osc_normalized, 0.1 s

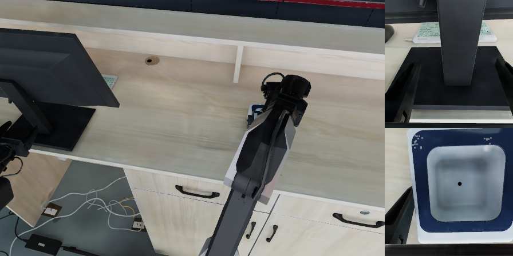R 428 -536 47, 58 -2 -82, -4 -100 0, 95. L 370 160 102, 98 -19 -3, -19 -98 -2, 78. Camera -124 -321 690, 64 1 -77, 0 -100 -1

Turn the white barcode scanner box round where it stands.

[-0.035, 0.016, 0.001, 0.002, 0.038, -0.089, -0.74, 0.000, 0.000, 0.000, 0.000, 0.000, 0.000, -0.49]
